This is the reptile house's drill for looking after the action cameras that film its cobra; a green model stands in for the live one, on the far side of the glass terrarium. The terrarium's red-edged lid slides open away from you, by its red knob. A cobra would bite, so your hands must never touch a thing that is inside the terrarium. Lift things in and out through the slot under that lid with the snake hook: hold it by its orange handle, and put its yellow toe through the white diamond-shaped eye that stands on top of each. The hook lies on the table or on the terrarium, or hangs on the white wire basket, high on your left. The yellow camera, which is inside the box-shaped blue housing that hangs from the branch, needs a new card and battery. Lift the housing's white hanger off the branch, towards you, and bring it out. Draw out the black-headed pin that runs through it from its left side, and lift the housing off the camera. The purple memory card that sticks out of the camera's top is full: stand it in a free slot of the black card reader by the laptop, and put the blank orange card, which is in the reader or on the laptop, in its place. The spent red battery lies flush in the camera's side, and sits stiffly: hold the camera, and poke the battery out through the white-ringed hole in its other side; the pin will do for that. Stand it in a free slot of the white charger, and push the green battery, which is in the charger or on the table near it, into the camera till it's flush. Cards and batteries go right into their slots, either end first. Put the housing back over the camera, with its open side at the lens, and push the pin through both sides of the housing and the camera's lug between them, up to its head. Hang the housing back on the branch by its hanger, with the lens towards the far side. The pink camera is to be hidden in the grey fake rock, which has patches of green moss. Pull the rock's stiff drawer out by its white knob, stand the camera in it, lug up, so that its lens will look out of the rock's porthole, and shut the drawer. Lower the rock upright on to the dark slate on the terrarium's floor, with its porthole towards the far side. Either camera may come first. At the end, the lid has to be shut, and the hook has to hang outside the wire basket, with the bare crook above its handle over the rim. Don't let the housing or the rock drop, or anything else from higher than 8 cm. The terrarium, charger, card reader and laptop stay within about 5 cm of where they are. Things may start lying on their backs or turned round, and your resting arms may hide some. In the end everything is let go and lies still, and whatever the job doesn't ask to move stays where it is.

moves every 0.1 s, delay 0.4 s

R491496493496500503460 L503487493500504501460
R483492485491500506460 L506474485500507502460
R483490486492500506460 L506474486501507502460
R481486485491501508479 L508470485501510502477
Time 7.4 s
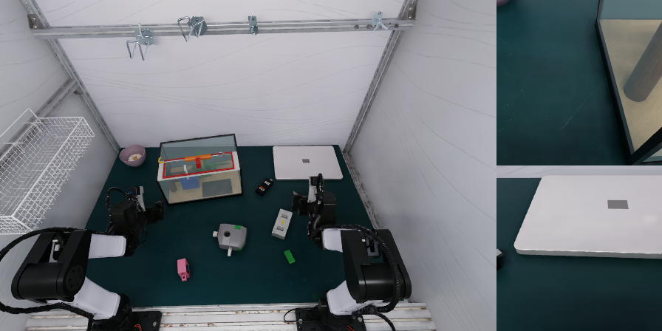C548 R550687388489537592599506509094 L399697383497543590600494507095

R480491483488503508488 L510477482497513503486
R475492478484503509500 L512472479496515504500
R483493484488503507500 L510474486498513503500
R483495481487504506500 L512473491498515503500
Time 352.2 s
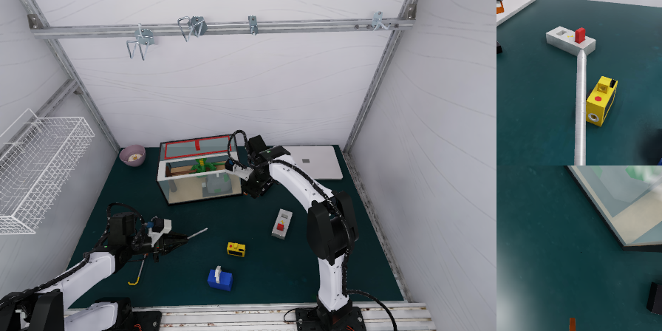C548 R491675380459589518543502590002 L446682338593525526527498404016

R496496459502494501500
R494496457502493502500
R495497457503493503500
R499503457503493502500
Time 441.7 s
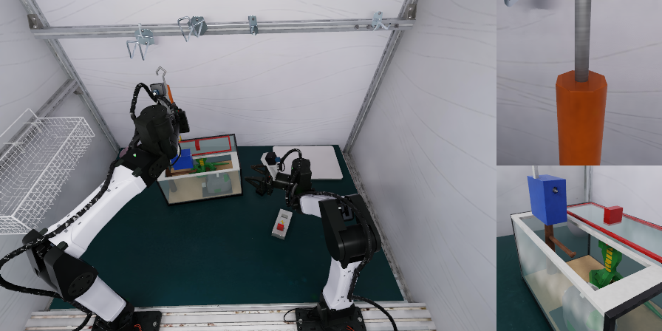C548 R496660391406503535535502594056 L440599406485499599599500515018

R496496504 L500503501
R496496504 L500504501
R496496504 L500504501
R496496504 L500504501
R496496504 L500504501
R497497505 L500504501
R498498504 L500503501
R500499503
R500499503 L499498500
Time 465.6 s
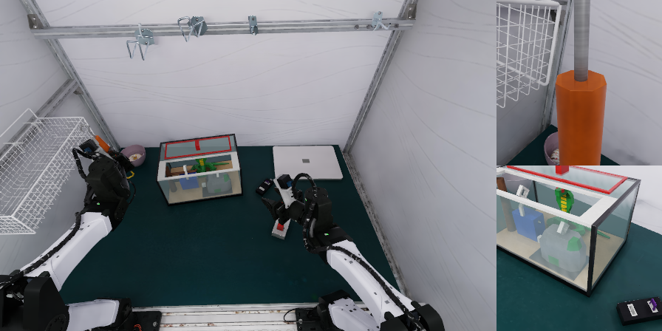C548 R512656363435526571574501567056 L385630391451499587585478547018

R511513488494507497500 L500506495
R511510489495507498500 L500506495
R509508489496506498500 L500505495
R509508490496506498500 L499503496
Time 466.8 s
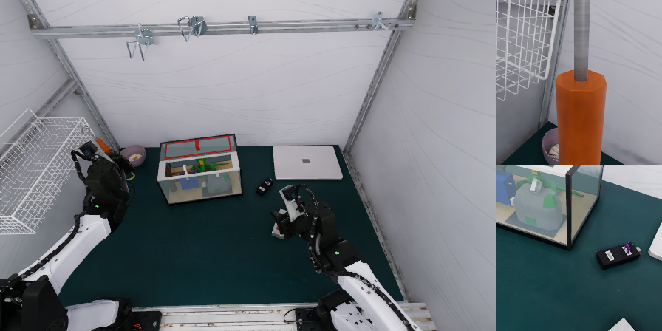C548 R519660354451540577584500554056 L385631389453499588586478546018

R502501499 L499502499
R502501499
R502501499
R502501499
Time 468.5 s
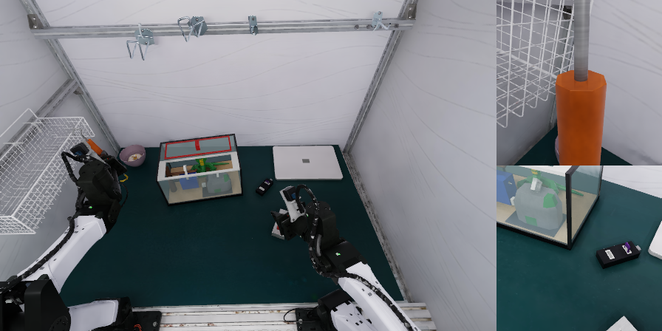C548 R519660354451540577584500554056 L378632389451501587585478548018

R500502500 L493501505
L495501505
L495502506
L494502506
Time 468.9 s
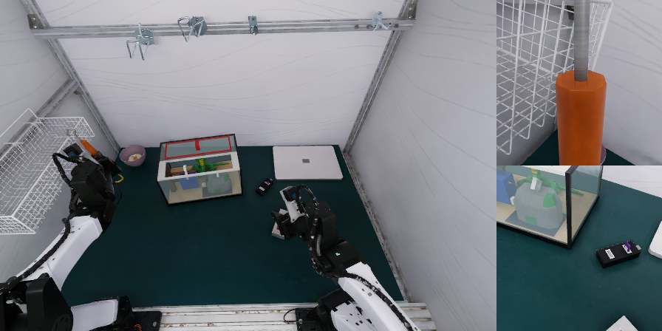C548 R519660354451540577584500554056 L374633389452501587585478547018

L493502506
L495502506
L499501506
L499501505
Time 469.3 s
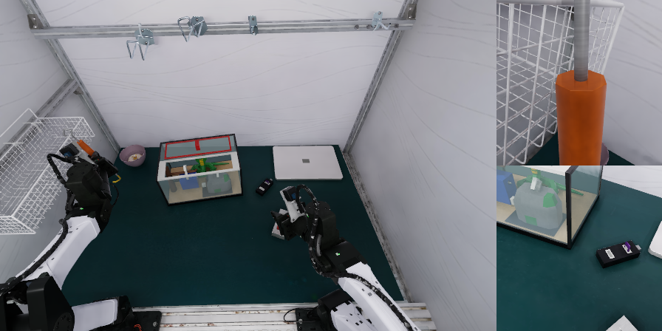C548 R519660354451540577584500554056 L372633388452501588585478547018

L499501505
L499501505
L499501505
L499501505
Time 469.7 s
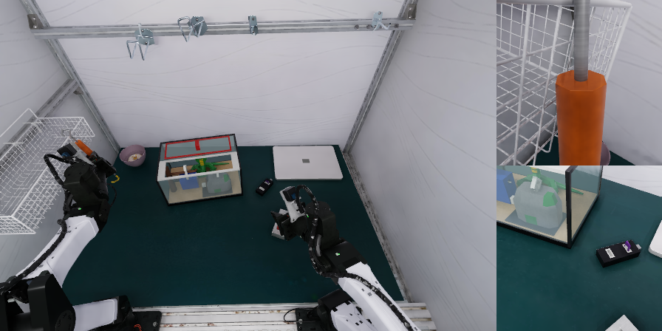C548 R519661354451540577584500554056 L370633389453501588586478546018

L499501505
L499501504
L499500502
hold
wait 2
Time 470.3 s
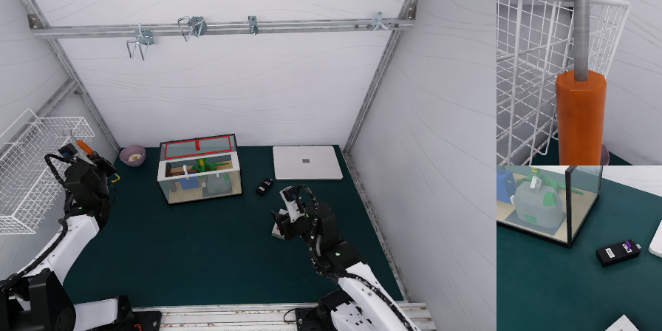C548 R519661354451540577584500554056 L370633389453500588586478546018

L500504500
L500508500
L501509500
L501511500
L501509500
L501508500
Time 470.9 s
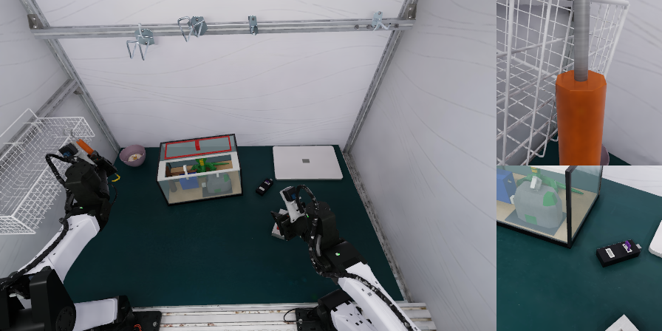C548 R519661354451540577584500554056 L370633390453500588586478546018

L501507500
L501504500
L501502499
L501502499
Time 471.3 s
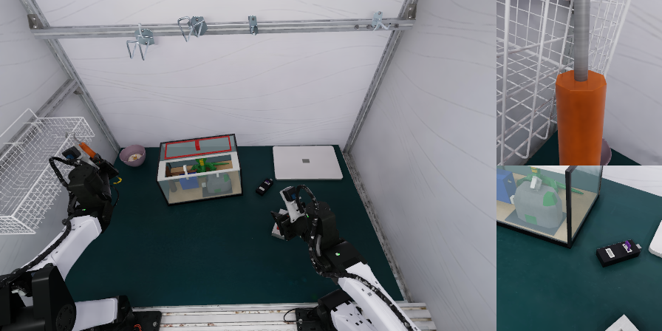C548 R519661354451540577584500554056 L370637390453501588586478546018

L501502499
L500503499
L500504499
L500504499
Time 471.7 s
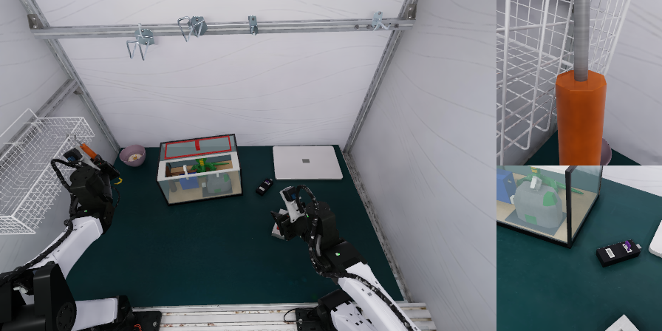C548 R519661354451540577584500554056 L370638390453500588586478546018

L500504500
L500504500
L500504500
L500504500
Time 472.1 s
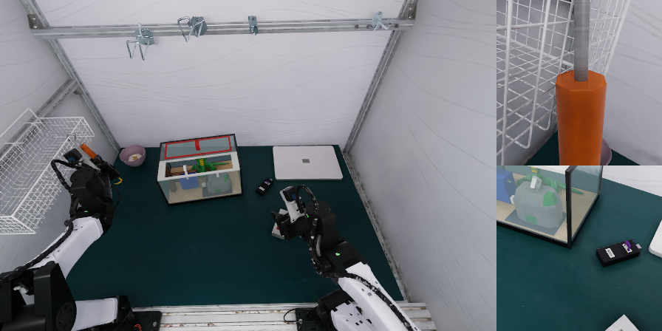C548 R519661354451540577584500554056 L370638390453499588586478546018

L500504500
L500504500
L500504500
L500503500
L500504500
L500503500
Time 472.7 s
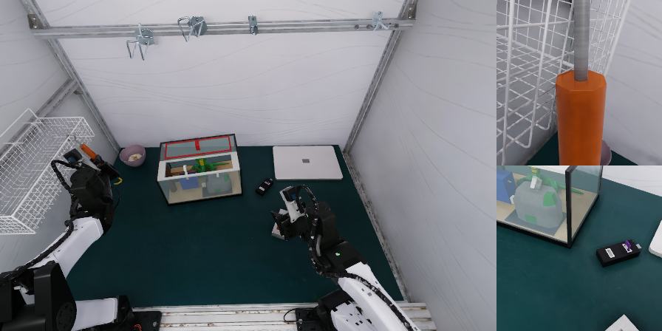C548 R519661354451540577584500554056 L370638390453499588586478545018

L500503500
L500503500
L500504500
L500505500
L500505500499500500515
L500505500499500500515
L500505500498500500513
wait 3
L505499492
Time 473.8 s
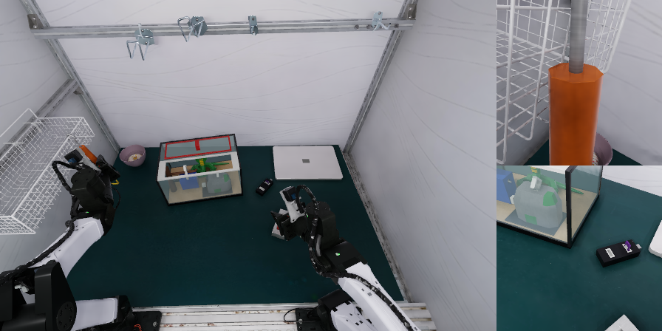C548 R519661354451540577584500554056 L370639390453499588586478546031

L510499484
L514499476
L517494473
L519493471
L518496472
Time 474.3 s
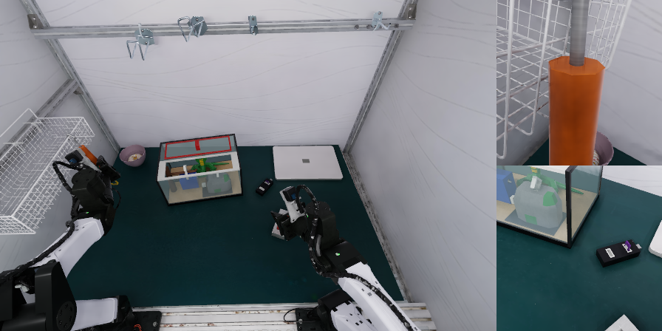C548 R519661354451540577584500554056 L370641389453501588586478546032

L516499474
L511500480
L508501484
L507502486
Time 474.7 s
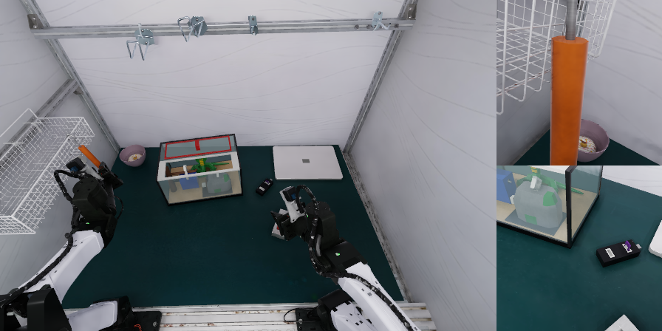C548 R519661354451540577584500554056 L376640381454499589587478545032

L507502487
L507501488
L506500489
L505500489
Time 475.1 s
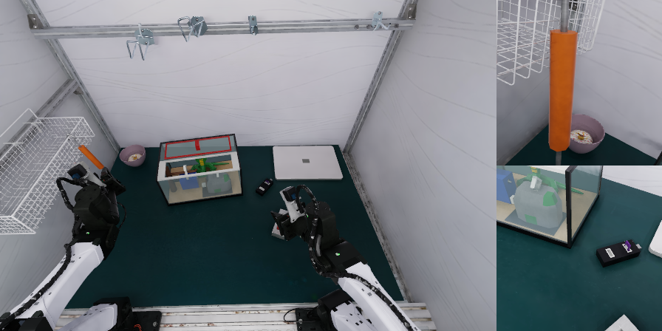C548 R519661354451540577584500554056 L380639376453499588586478545032

L505500489
L505500490
L503500493
L501500495
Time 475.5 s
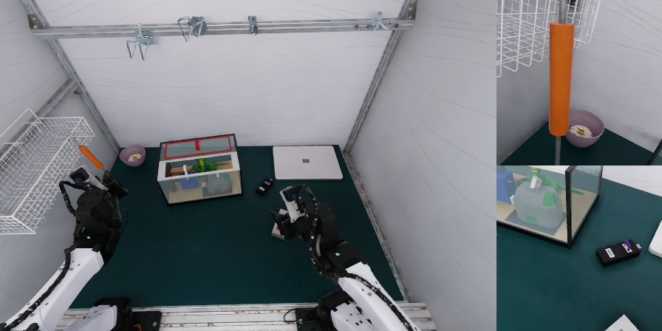C548 R519661354451540577584500554056 L382639373453499588586478546032

L501500496
L501500497
L501499497
L501499497
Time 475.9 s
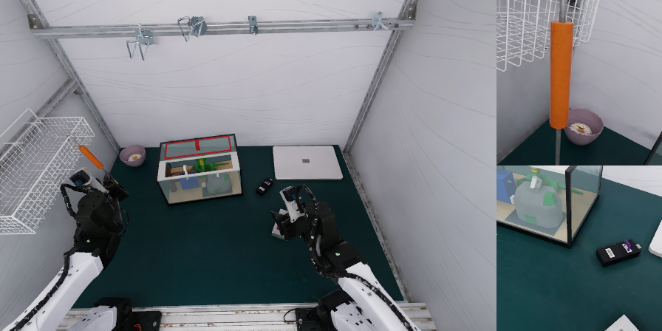C548 R519661354451540577584500554056 L384639371453499588586478546032

L501499497
L501499497
L501499497
L501499497
L501499498
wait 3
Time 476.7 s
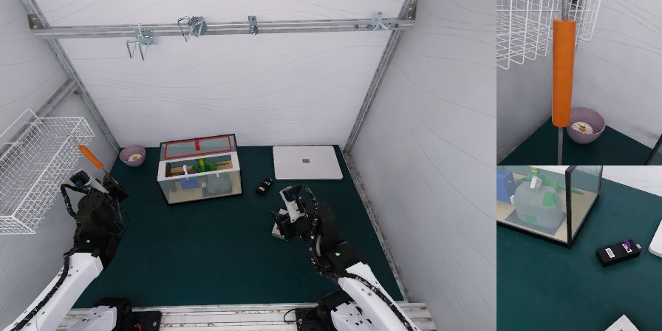C548 R519661354451540577584500554056 L383640370452500588586479547032

L515501497
L528501494
L537502499498501499515
L532503505496500499515
L525504515494499500508
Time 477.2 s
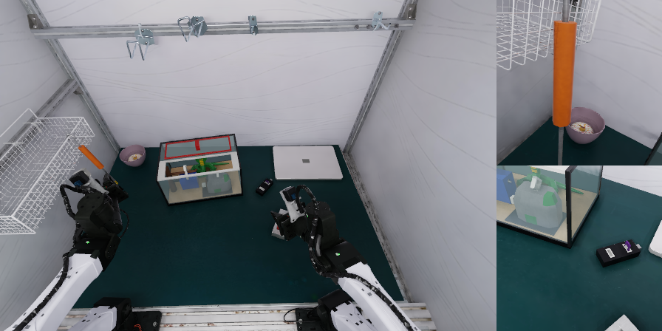C548 R519661354451540577584500554056 L384639370452500588586479546032

L524501524494501500500
L524498528494503499500
L526498529494504498500
L527499530493505498500
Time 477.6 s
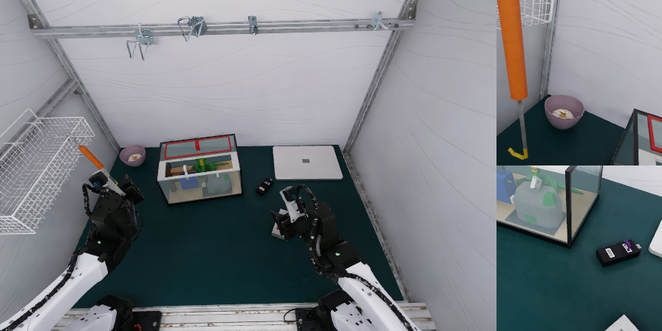C548 R519661354451540577584500554056 L396641370458502591589481542046

L529501530493506498500
L529503530492506499500
L530503530492507498500
L531503530492507498500
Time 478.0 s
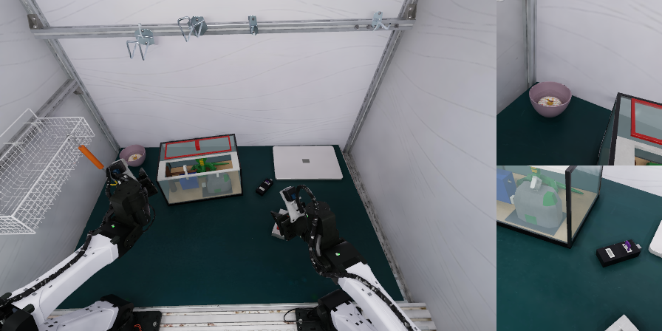C548 R519661354451540577584500554056 L406644379461510592591487540046

L531504530492507498500
L533506530491507498500
L533507531490508498500
L534507531490508498500
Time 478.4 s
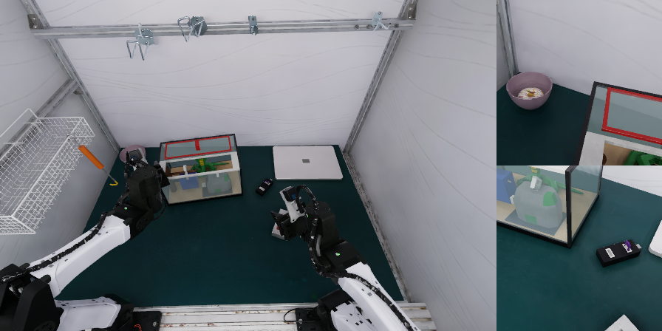C548 R519661354451540577584500554056 L415645388466518592593491536046

L533508531489508498500
L534509531489507499500
L534511531488507499500
L524510520491505499500
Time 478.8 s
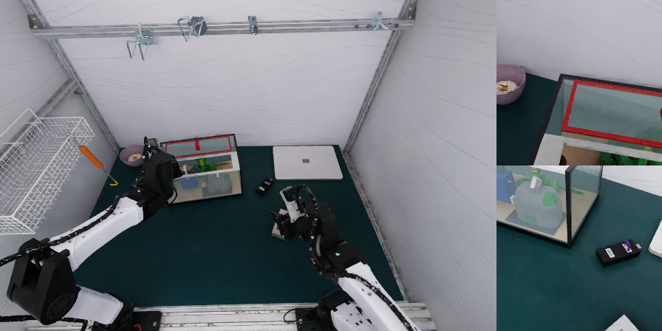C548 R519661354451540577584500554056 L424647398472527592595494530046

L521510517491505499500
L519509516492504499500
L522506520493504498500
L517507514495503498500
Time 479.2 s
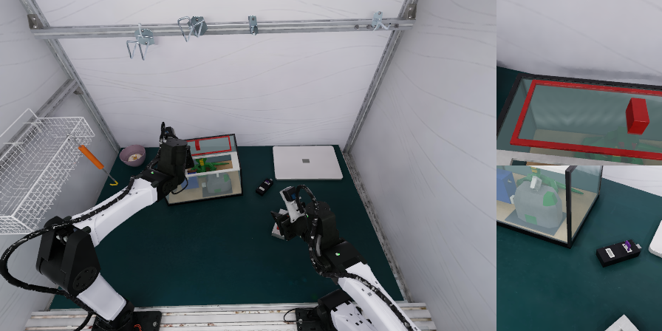C548 R519661354451540577584500554056 L434648408479536591597497524046

L514509510495503498500
L512507510495503498500
L513504513496502498500
L513504512496502498500
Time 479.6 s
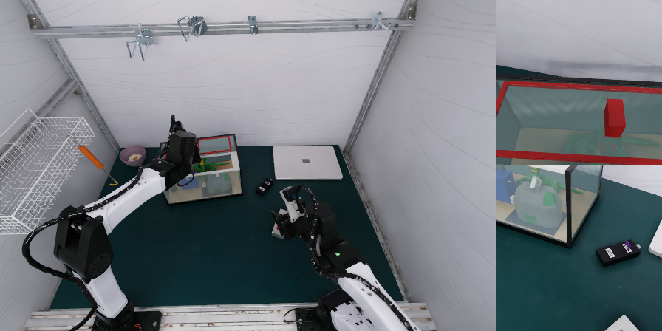C548 R519661354451540577584500554056 L439649412481541589598499521046

L511505510496502498500
L511506509496502498500
L510505509497502498500
L510505509497501498500
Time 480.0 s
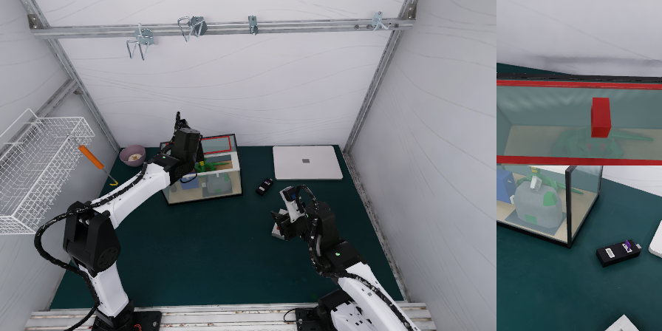C548 R519661354451540577584500554056 L442651415484545588598500518046

L508505508
L507504506
L505504504
L505503504
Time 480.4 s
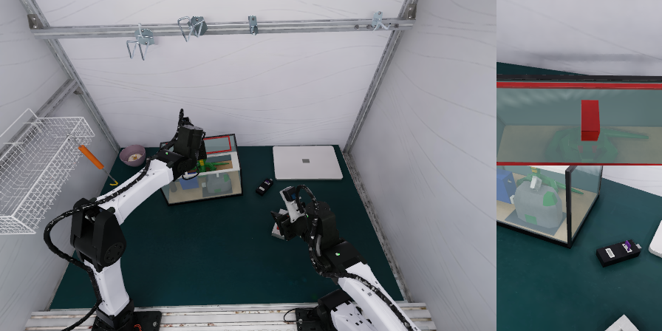C548 R519661354451540577584500554056 L444651417485547587599500517046

L505502505
L505502505
L505501505
L505502505
